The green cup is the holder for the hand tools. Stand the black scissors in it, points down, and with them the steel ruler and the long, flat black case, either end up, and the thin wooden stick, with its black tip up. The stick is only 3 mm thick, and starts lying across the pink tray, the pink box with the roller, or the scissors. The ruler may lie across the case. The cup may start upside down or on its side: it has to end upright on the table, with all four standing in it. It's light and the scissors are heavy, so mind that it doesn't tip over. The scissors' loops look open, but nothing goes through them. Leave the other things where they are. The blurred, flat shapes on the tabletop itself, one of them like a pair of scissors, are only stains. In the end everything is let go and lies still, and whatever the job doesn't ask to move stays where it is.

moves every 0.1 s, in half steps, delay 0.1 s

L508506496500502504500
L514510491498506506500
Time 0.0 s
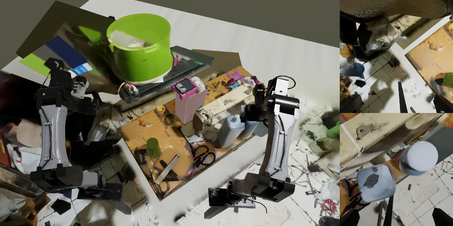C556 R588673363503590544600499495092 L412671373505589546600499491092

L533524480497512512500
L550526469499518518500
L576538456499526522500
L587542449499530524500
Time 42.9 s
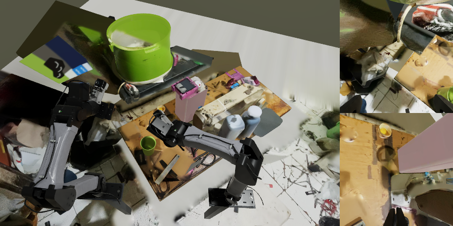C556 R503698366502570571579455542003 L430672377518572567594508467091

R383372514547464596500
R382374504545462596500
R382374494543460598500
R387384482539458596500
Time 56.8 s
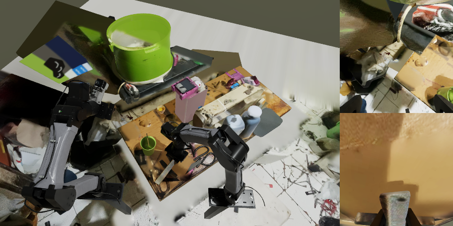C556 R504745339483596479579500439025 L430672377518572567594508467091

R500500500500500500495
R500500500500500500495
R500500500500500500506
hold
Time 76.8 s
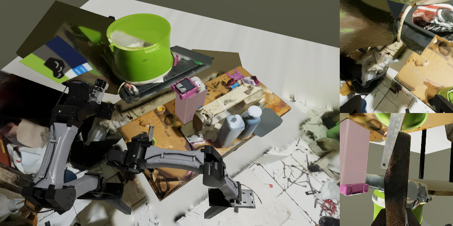C556 R472690350506547588400509502024 L430672377518572567594508467091

R492498504512500503490
R492486504512502505490
R494484504512502505490
R494482504512502505490
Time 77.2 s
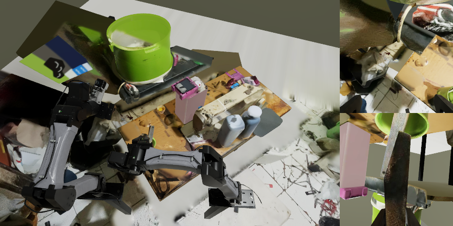C556 R472694350506547588401510501024 L430672377518572567594508467091

R494482504512502505490
R494484504512502505490
R494486502510500503490
R496490500506500504490
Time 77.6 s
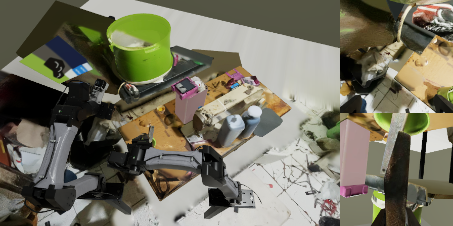C556 R472692351506544590400509502024 L430672377518572567594508467091

R498494500
hold
hold
hold
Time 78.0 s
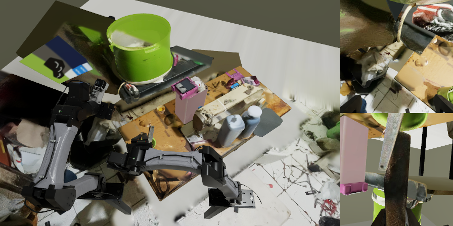C556 R471691351505542591400508502024 L430672377518572567594508467091

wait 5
R498506500500500502490
R496514500
R494532500502500504490
R492548498
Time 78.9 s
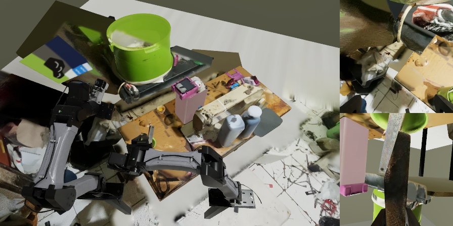C556 R471693351505542591400509502024 L430672377518572567594508467091

R492564498
R490568499502500506490
R490572501502500506490
R488576499
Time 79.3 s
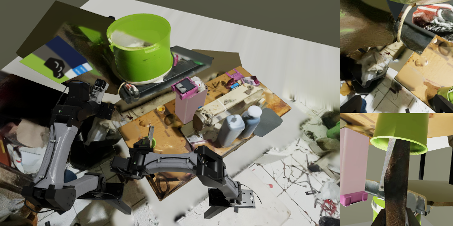C556 R472703350506542591400509502024 L430672377518572567594508467091

R488572499
R490568499502500502490
R492552496
R492540496502500500490
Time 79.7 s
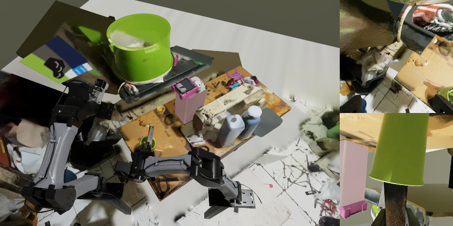C556 R472714350506542591400509502024 L430672377518572567594508467091

R494528496
R496524496
R498518498
R498514498
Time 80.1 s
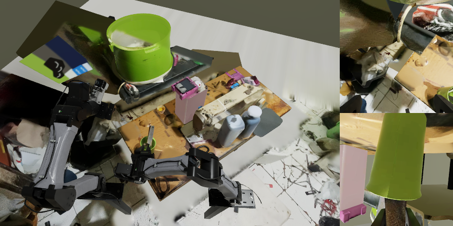C556 R472717350505542591400509502024 L430672377518572567594508467091

R498512498
R498512498
R498512498
R498510500
R498506500
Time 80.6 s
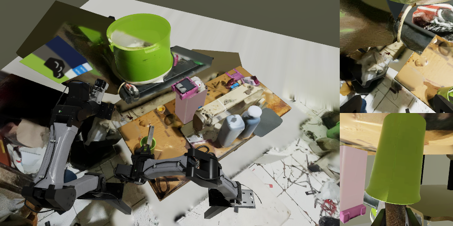C556 R472718349505541591400510502024 L430672377518572567594508467091

hold
hold
R498498500500500500515
R500498500500500500515
